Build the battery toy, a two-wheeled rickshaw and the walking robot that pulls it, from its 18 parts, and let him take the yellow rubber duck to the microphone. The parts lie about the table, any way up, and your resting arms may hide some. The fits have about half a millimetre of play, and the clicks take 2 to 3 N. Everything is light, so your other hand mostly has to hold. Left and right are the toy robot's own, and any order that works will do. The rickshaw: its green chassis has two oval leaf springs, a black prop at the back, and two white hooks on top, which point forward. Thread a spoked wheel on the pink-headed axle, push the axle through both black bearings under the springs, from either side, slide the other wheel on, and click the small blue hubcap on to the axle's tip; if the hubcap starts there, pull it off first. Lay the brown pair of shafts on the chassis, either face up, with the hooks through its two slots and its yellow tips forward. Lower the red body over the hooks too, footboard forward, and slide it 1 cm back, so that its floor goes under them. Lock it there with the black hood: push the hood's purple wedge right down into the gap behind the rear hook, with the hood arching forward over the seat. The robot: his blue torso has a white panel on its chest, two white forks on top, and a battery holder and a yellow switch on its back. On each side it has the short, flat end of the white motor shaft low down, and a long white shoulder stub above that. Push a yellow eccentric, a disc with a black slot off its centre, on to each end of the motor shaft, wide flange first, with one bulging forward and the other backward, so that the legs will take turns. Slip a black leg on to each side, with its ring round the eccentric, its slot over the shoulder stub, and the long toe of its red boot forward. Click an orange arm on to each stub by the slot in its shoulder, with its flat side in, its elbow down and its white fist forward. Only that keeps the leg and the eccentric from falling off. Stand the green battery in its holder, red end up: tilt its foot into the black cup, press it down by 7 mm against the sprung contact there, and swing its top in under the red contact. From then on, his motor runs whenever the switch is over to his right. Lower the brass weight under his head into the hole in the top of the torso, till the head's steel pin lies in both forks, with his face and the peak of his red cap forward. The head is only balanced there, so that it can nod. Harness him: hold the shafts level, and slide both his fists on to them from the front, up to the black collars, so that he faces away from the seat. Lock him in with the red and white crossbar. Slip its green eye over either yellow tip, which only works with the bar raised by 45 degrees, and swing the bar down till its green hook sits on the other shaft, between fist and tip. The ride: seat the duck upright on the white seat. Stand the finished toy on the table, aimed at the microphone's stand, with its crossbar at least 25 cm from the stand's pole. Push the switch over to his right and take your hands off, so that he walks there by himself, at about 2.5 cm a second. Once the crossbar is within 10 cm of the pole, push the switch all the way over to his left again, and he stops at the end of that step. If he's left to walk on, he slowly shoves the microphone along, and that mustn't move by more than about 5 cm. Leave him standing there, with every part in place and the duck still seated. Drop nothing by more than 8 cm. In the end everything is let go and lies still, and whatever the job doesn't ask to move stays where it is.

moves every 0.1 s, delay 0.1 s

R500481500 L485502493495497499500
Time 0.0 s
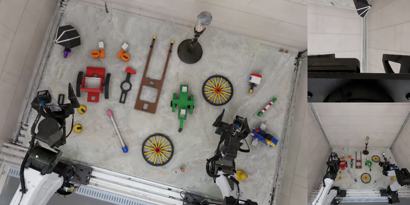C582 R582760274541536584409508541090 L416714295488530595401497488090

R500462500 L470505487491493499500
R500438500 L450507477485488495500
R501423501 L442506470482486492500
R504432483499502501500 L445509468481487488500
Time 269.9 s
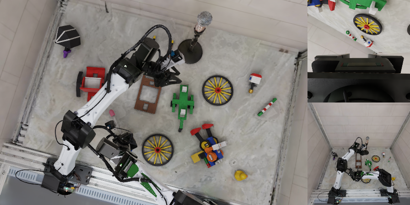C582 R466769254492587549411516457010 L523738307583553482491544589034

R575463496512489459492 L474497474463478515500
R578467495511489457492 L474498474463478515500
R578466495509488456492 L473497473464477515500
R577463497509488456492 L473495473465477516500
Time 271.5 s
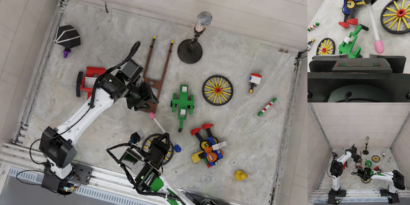C582 R510748252544556570481582446009 L499745283566569469427549453038

R512491496502501496492 L492509477486488511500
R512490496502501496492 L500510480492493507500
R512490496502501496492 L501504487497496503500
R512490496503501496492 L498500492499497502500
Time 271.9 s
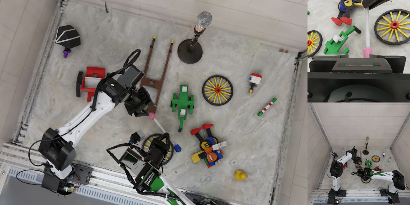C582 R510748252544556570481582446009 L498749277562571467429534438038

R511490497503501497492 L495497495
R511490497503501497492 L494495495
R511491496502501497492 L493495494
R512491496502501497492 L493495494
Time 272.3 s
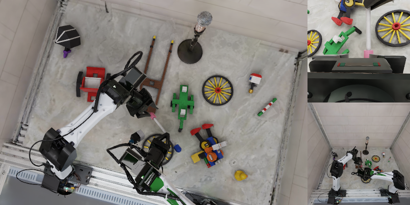C582 R510748252544556570482582446009 L499750277563571467430533437038

R512491496502501496492 L493495493
R512491496502501497492 L494494494
R512491496502501497492 L494495495
R511491496502501497492 L494495495
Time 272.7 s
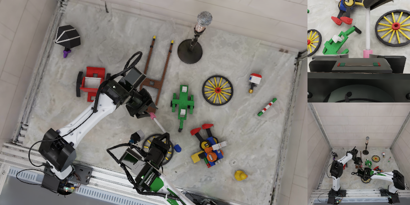C582 R510748252544556570482582446009 L499750277563571468430533437038

R512491496502501496492 L494495495
R512491496502501496492 L494495494
R511491496502501497492 L494495495
R511491496502501497492 L495495495
R511491496502501497492 L495497496
R511491496502501497492 L495497495
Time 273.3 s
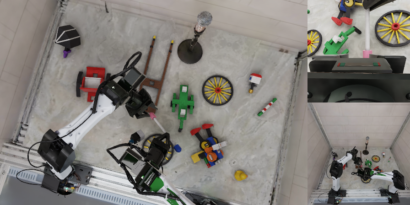C582 R511748252544556570482582446009 L499749277563571468430534437038

R511491496502501497492 L496497495
R511491497503501497492 L496497495
R510491497502501497492 L495497495
R508493498502501498492 L495497496
R505496499 L495497496
R504496499 L496497495
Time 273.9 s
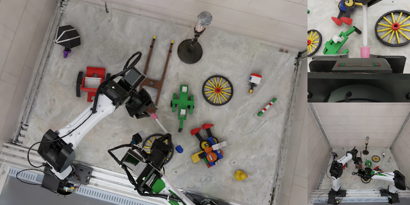C582 R512747252545555571483583447009 L499749277563571468430534437038

R504496499 L496497495
R504497499 L496497495
R504497499 L495497496
R502498500 L495500495
R501499500500500500492 L496504494
R500500500 L496507493498500502500
R500500500 L498507495
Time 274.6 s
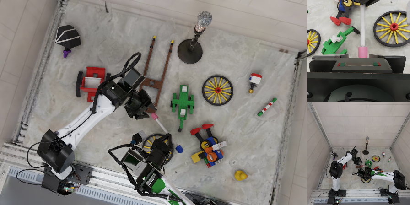C582 R512746252545555571483583447009 L498750276562571467430532437038

L500506497499499501500
L500505497
L500503498
L500501498
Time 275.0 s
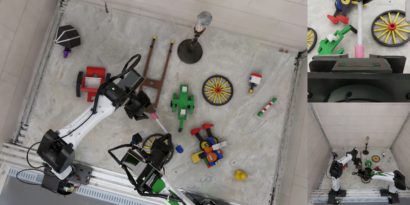C582 R512746252545555571483583447009 L497752275561572467430530435038

hold
hold
L503503497
L505505496
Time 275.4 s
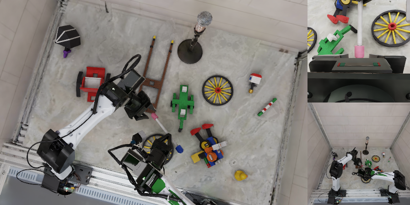C582 R512746252545555571483583447009 L497752275561572467430530435038

L505505496
L505505497
L505506498
L506507498
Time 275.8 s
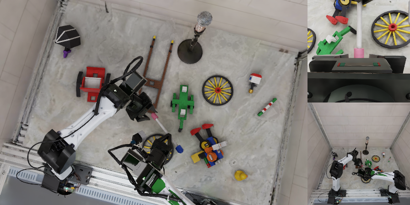C582 R512746252545555571483583447009 L499754274561572467430530436038

L506508497
L504508498
L502507499
L501506500
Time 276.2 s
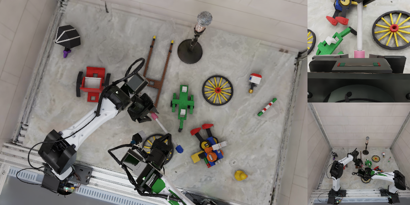C582 R512746252545555571483583447009 L500754273562572467430531436038

L501505500
L501505500
L500505499
L500505499
L500505499
L500505499
L500505499
L500505499
L500504499
L500504500
L500504500
L500504500
L500504500
L500503500
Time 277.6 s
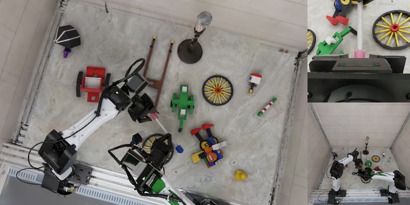C582 R512746252545555571483583447009 L500755273562572468430531436038

L500503500
L500503500
L500503500
L500503500
L500503500
L500503500
L500503500
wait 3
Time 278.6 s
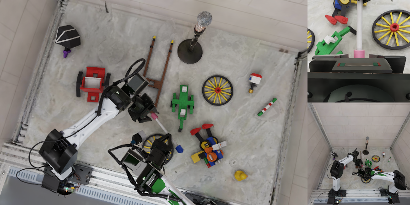C582 R512746252545555571483583447009 L500756273561572467430531435038

L500500500500500500470
L500500500500500500470
L500500500500500500485
L500500500500500500491
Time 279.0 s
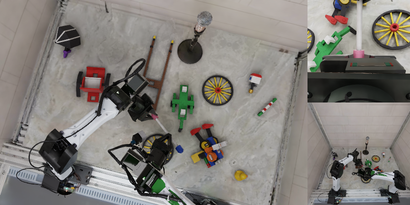C582 R512746252545554571483583447010 L500756273561572467430530435019

L500500500500500500491
L500500500500500500491
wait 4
R499500500500500500514
hold
R499500500
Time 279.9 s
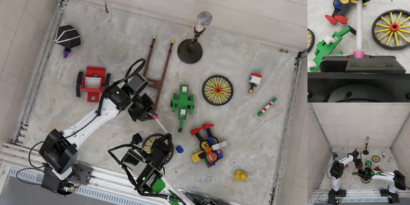C582 R512746252545554571483583447016 L500756273561572467430530435019

R500501500500500500491
R500501500500500500491
R500501500500500500494
hold
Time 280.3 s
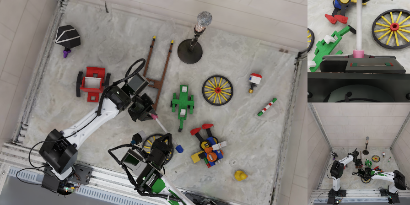C582 R512746252545554571483583447014 L500756273561572468430530435019

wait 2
R499499498499500500508
R498498496499500500508
R493492488500500500505
R489485481
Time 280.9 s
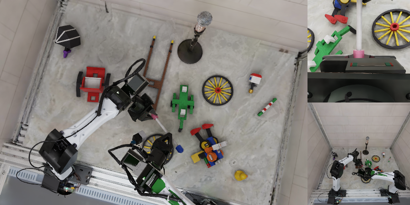C582 R513746251546554570483583447020 L500756273561572468430530435019

R482484477496502506500 L493504497502499508490
R482487476491506511500 L485510494504498516490
R490496483490506509500 L474513492508497525490
R498504486491505505500 L466512492510497530490
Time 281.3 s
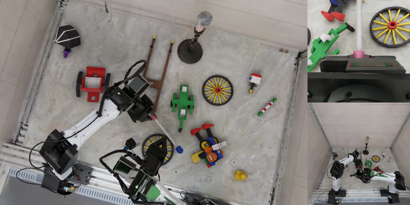C582 R506739247542558570476582447021 L499758272556577469428526436019

R498515490486505512500 L448508495511493531490
R492519495481506522500 L434502499512489530490
R486521499478505533506 L418498501509482523490
R481519502478504540506 L408494503506475516490
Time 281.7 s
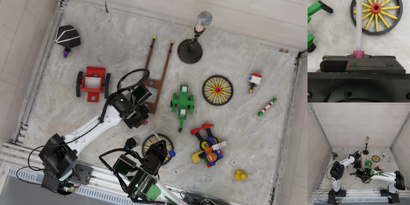C582 R506742246539570560464572440022 L487764267534591476426510434019

R474516500481498545505 L405495507503471510490
R470516498484494547500 L410496508503470506490
R467518498487489548500 L423497506503474504490
R463516502491487549500 L432498504502477503490
